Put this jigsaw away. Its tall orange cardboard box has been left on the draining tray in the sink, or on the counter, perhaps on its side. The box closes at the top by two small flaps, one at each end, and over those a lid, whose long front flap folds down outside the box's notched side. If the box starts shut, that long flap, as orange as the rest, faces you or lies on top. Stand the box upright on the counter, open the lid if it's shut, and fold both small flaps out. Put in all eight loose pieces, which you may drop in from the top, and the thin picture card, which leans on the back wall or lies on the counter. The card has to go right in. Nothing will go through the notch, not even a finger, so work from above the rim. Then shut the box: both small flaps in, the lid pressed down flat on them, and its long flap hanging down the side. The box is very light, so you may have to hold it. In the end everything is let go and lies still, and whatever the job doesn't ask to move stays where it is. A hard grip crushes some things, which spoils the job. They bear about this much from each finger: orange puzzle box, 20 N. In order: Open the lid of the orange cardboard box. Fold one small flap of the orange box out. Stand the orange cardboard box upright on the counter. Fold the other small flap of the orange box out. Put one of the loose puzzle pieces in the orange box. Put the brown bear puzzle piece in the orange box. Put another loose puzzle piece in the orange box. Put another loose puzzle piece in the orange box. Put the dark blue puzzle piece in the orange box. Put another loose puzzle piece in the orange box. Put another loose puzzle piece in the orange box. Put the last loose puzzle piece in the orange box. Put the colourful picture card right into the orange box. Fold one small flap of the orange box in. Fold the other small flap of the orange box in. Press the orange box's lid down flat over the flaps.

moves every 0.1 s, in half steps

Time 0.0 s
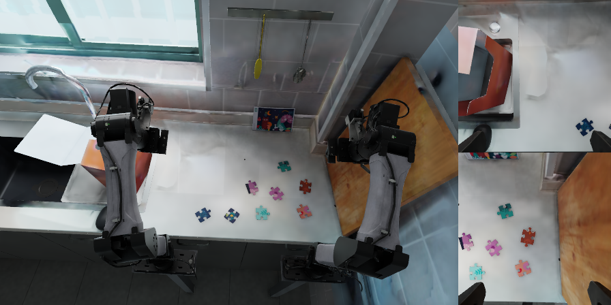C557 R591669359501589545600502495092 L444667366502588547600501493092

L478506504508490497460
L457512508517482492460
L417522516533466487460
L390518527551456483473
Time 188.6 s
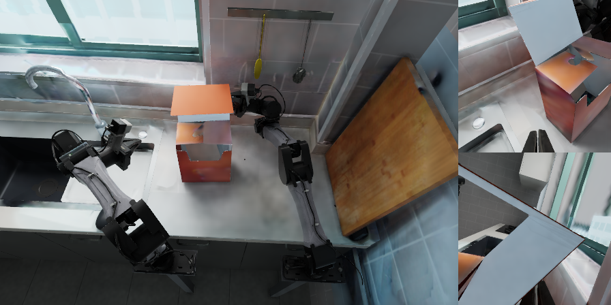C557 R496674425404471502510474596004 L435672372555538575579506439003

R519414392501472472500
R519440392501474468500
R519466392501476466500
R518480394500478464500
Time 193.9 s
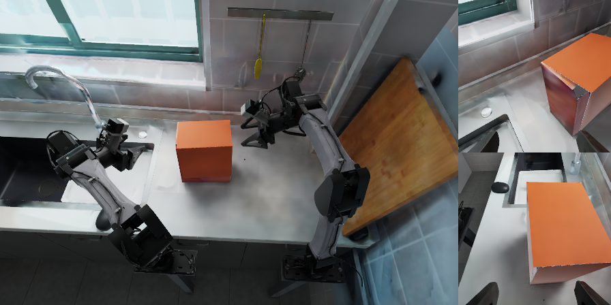C557 R517672378417555504507504600069 L432670369547542578584507446069

R581468490508596483500 L483514466478480500500
R582488494505600487500 L482518462476478500500
R590496495507602491500 L484518461476478500500
R594490493512604495500 L484518463478480500500
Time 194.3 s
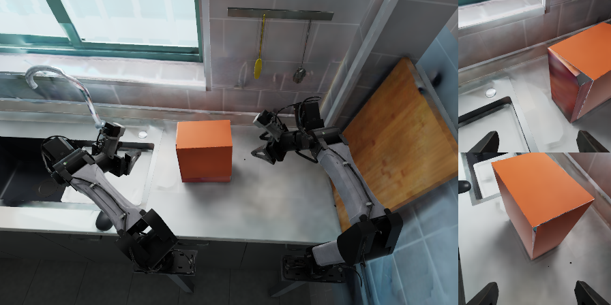C557 R529675370431563535549506587069 L429671364538550578589504454069

R596486493516600498500 L487518469480482500500
R594484493518594500500 L489516475484486500500
R578482500520578502500 L492514477486486499500
R567480507520564502500 L492512477488488499500
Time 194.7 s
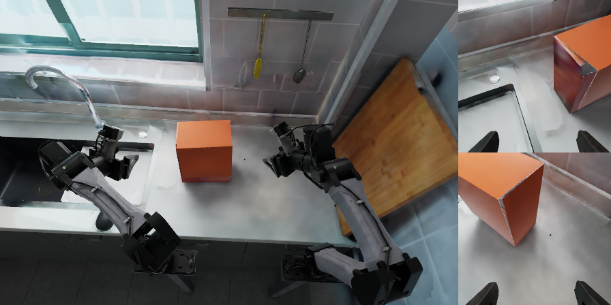C557 R540678364451565558579505561069 L427672361532555577592502461069

R548474515520544500500 L494512482490490497500
R532468519518530500500 L497512488492494497500
R520462518520518500500 L499510494494498497500
R514462517520512500500 L500510496494498497500
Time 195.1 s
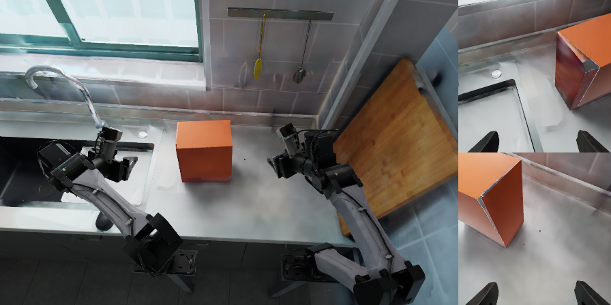C557 R544679364458565564585505552069 L426673359530557577593501463069

R509462513520510498500 L500508496496498496500
R509464513520510498500 L500508496
R509468509518508498500 L500508496
R507476507512504499500 L500506498
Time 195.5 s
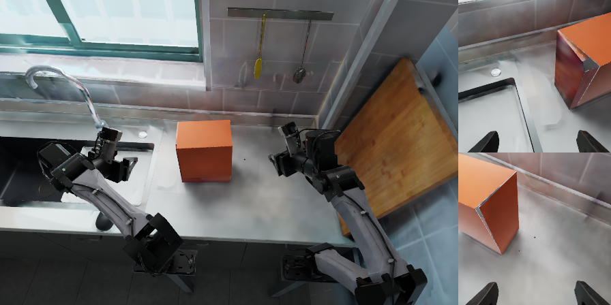C557 R545675366460560569587501549069 L426673359529557577593500464069

R505488506506502499500 L500506498
R500500504 L500504500
L500504500
L500504500
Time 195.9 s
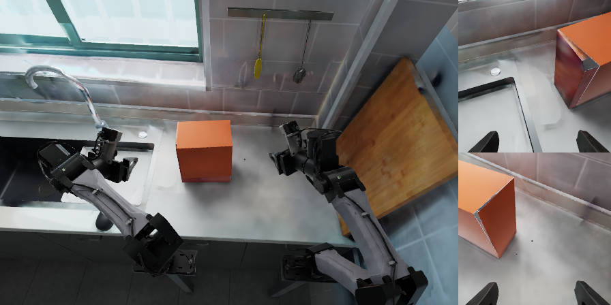C557 R545674366461559571588500548069 L427673359530557576593500464069

L500504500
L500504500
hold
L500504500
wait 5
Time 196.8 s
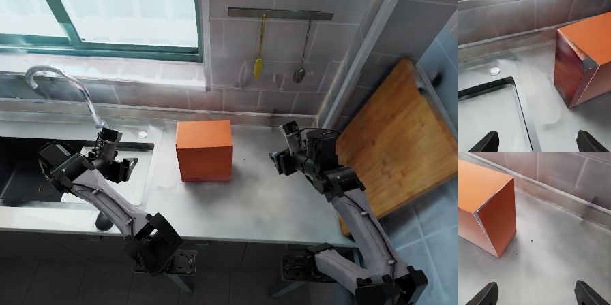C557 R545675366461559571588500548069 L427674359530558576593500464069

hold
hold
hold
hold
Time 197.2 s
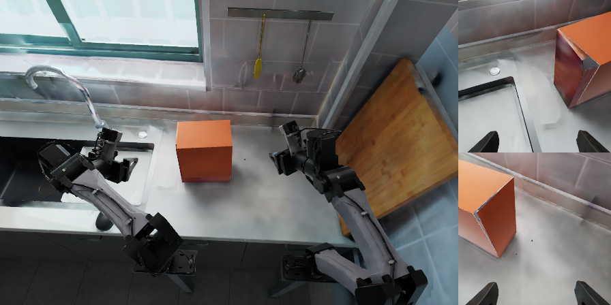C557 R545675366461559571588500548069 L427674359530558576593500464069

hold
hold
hold
hold
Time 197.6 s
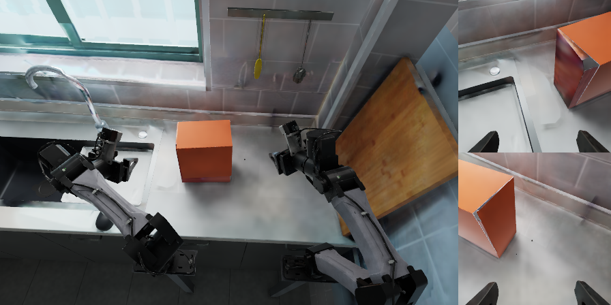C557 R545675366461559571588500548069 L427674359530558576593499464069

hold
hold
hold
hold
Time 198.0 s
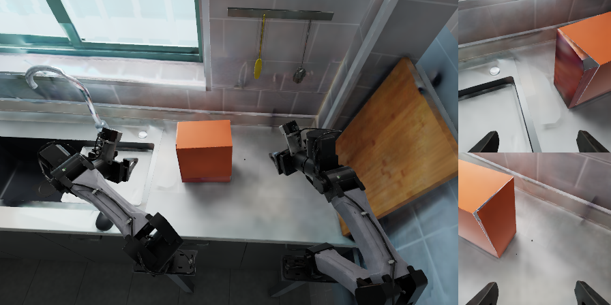C557 R545675366461559571588500548069 L427674359530558576593499464069

done
